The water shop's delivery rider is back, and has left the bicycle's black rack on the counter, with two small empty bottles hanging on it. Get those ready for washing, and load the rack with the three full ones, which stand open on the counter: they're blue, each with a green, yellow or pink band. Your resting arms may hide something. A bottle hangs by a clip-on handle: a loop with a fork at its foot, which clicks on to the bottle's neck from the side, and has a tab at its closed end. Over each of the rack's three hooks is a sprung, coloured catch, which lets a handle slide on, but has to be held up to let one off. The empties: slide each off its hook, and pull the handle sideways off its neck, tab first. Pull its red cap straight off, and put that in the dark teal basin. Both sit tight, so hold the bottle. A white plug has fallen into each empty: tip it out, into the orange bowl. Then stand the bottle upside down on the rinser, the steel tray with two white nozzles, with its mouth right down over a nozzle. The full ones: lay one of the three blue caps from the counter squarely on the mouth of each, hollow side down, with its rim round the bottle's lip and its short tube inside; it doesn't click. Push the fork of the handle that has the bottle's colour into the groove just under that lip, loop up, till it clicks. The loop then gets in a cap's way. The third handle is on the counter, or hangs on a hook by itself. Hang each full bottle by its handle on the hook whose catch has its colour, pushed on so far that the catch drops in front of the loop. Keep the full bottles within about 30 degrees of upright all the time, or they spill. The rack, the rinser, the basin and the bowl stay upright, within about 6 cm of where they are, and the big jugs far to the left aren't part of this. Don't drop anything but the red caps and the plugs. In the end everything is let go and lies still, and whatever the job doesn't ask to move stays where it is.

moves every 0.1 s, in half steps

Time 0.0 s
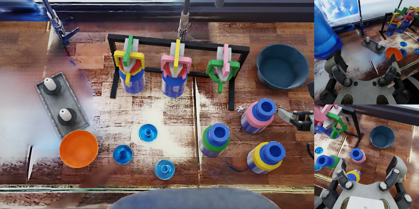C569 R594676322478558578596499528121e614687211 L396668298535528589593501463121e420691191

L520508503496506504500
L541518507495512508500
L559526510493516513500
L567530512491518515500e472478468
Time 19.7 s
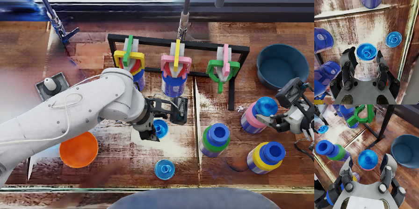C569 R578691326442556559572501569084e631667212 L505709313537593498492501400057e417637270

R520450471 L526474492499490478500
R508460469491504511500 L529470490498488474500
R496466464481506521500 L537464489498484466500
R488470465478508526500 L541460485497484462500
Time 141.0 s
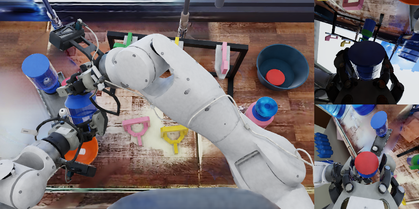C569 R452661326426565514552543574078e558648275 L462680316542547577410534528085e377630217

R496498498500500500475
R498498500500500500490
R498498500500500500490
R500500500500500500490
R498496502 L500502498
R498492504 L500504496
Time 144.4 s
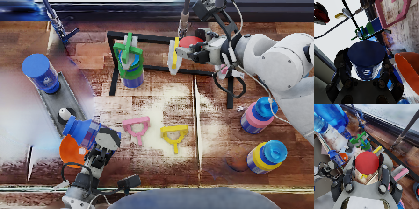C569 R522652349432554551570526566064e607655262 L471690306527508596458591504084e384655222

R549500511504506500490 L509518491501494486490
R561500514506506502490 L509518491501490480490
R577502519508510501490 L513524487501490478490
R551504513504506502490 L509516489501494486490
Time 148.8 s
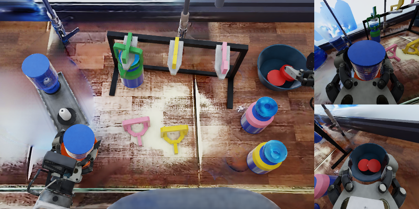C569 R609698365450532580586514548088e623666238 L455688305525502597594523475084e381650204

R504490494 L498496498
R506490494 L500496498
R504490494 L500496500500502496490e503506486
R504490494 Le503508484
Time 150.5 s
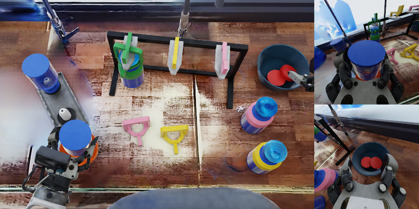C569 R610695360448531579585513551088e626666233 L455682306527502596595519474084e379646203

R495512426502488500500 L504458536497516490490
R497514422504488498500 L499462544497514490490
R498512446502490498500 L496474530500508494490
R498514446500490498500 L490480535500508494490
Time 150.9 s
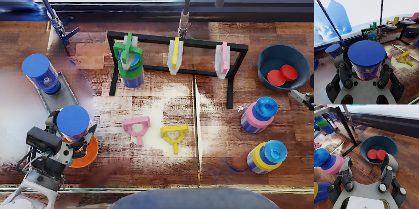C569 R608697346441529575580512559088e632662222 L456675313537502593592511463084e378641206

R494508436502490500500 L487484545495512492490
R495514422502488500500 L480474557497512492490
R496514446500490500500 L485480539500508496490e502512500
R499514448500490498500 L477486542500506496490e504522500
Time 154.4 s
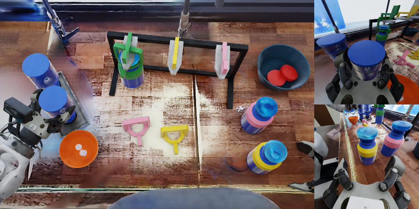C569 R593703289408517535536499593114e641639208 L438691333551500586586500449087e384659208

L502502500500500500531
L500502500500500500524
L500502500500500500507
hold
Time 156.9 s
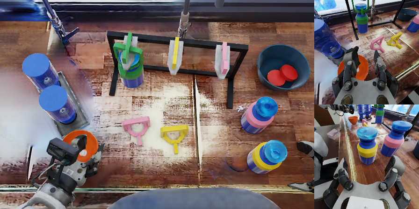C569 R593703289408517535536499593114e641639208 L463697302543527586590499456041e380648199

L550504495490496501500
L560514494484494507500
L578512491482496505500
L554502494490498501500
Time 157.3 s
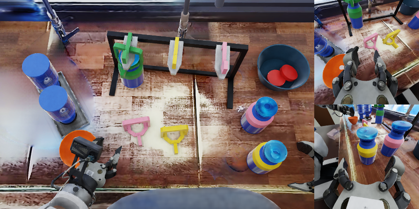C569 R593703289408517535536499593114e641639208 L475700301538538584591498460041e387663202

L552506495490496501500
L560518494484494507500
L580514491482496505500
L556504494490498503500e551558521
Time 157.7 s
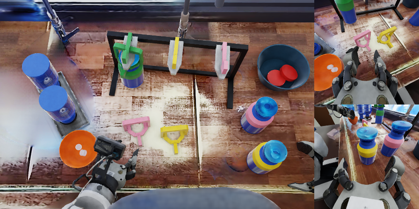C569 R593703289408517535536499593114e641639208 L486703299533548581593498463041e396675208

L554508494488498503500e559558518
L558520492482494505500
L576516491482494505500
L554508494490496503500e569546519
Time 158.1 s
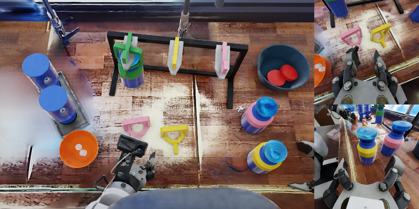C569 R593703289408517535536499593114e641639208 L496707298528558577594498467041e408685214

L552508495490498503500e576544505
L550518493484494505500
L556514492486496505500
L546508495490496503500e572526501
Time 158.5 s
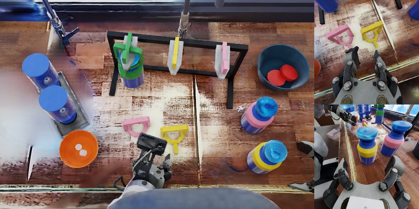C569 R593703289408517535536499593114e641639208 L506709296524564573595499469041e422692217

L534508496492496503500e567524483
L526510494490496501500
L520510497492498501500
L516506499e539510483
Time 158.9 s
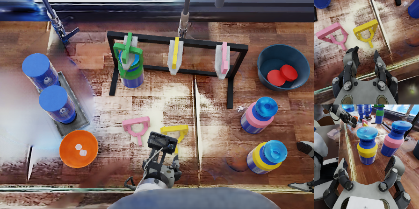C569 R593703289408517535536499593114e641639208 L512710296522568570596499471041e433696216

L514504497496498502500e542512475
L512508495494496500500
L512506497
L510506497496498502500
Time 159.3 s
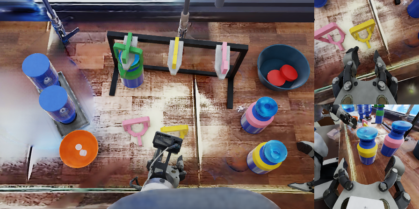C569 R593703289408517535536499593114e641639208 L514711295520570569596499472041e439697213

L510506497e533506482
L508502499e527504480
L502504496
hold
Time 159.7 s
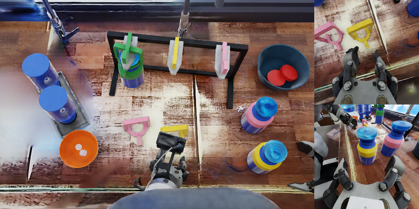C569 R593703289408517535536499593114e641639208 L516712295520571568596500472041e443698211

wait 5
R477504510 L503516516
R453508519 L506530530
R431506525 L507540538
R427506525 L509542542
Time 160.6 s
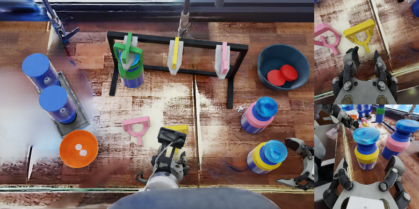C569 R585706293408519536536499593114e640644208 L517718300520571568596499473041e444698213

R449502517 L506530528e520500501
R467498512 L503520518e518502497
R475500512 L505516514
R480498505500498502460 L503516512
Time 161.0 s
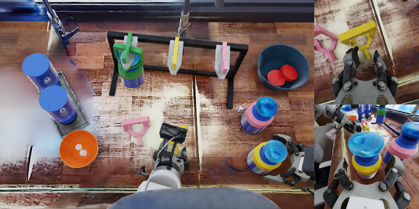C569 R578706295408518535536500593108e639649208 L518722304519571568596500473041e446698213

R492498503500498502460 L503508510
R498500500500500500471e503490508 L502504506498500500460
R500500500500502500491e503486508 L502500502498500500460
R500500500500500498492 L502500500500502500472
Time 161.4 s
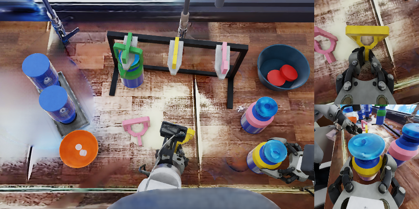C569 R577706295408517536536500593083e639649209 L518723305519572567596499473011e447698213

R500500500500500498492 L502500500500502500490
R500500500500500500492 L500500500500500500490
L500500500500500500490
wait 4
L504474498500504500490
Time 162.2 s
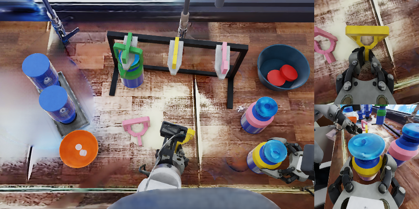C569 R577706295408517535536500593083e639649209 L518723305519572567596499473010e447698213

L508448495500506500490
L527440488504518500490
L546450475502530500490
L552460466500536500490e507498510
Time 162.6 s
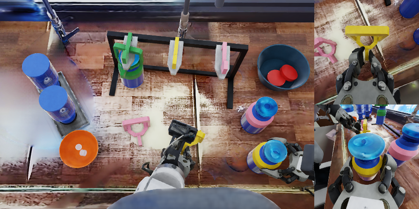C569 R577706295408517535536500593083e639649209 L524712301529572563591500458010e447697217

L552460468502536500490e509498509
L552462468500536498490
L554462466500536498490
L552460468502536500490
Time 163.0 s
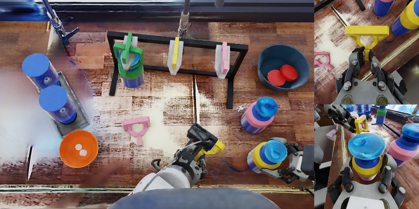C569 R577706295408517535536500593083e639648209 L535705294545572553577499436010e449696221

Re503490508 L554460466502536500490
Re503488508 L552460468502536500490
L554460466502536498490
L554464464500532500490
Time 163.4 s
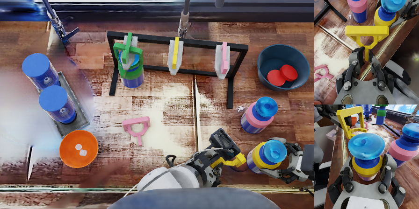C569 R577706295408517535536500593083e639647210 L544699288556571542560499420010e451695226

L550472465500524500490
L538480473502516500490e506486536
L533490482500508500490e504486534
L532496492
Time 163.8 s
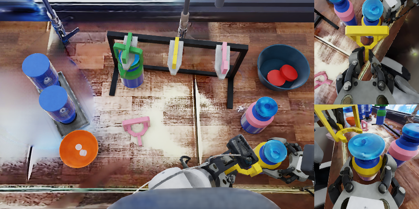C569 R577706295408517535536500593083e639647210 L552695282561571535550499414010e454693232

L532496492
L528496492
L522498495500502500490e502488526
L512500495e490488529
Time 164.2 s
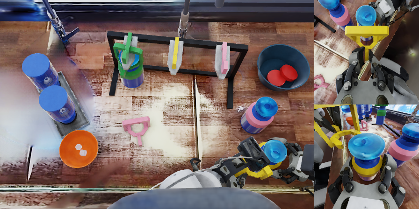C569 R577706295408517535536500593083e639647210 L558694281561571534550498413010e457691235

L506502504
L508502505
L512500505
L512498505e496486526
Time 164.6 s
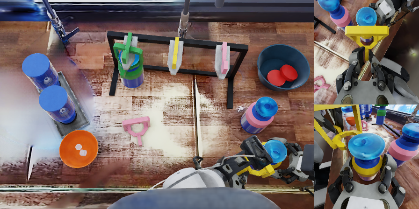C569 R577706295408517535536500593083e639647210 L560694282561571534549498413010e457690238

L512500505e492484533
L507502508
Re502492506 L502502504
Re502492506
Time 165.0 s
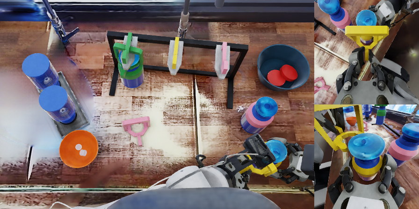C569 R577706295408517536536500593083e640647210 L561694283561571534549499413010e456688242

hold
hold
hold
L502506500498500504490
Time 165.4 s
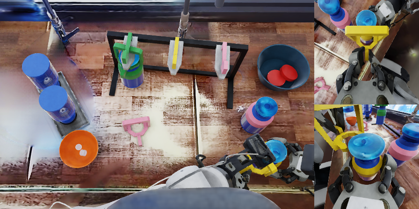C569 R577706295408517535536500593083e640646210 L561694283561571534549499413010e456688242

L504510502495498508490
L508506503494498506490
L511500507e500480532
L506500506e488478535
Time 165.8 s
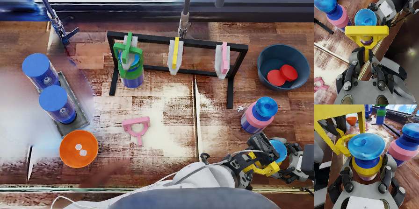C569 R577706295408517535536500593083e640646210 L563695283559575532550497414010e458686245

L505500508
L506500506
L506496504
L506494504e492480527
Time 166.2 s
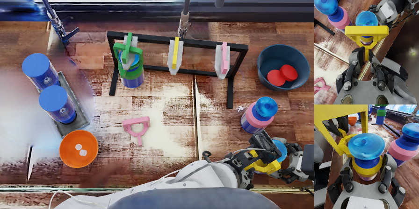C569 R577706295408517535536500593083e640646210 L564695284558575532550498414010e458684248

L506494504e490476533
L503496508
L504498506
L509498507
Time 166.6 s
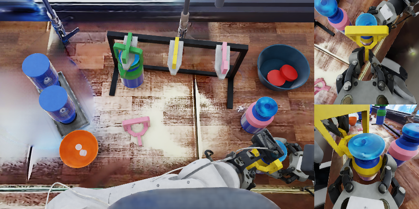C569 R577706295408517535536500593083e640646210 L565695285558575532550498413010e457680252

L511498509e498478524
L513498507e496476528
L509500509
L511500507
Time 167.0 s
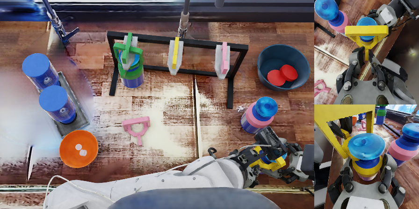C569 R577706295408517535536500593083e640646210 L567695286558575532550498414010e457677256

L512500505
L512500505e501480520
L511498507e499476522
L511498509
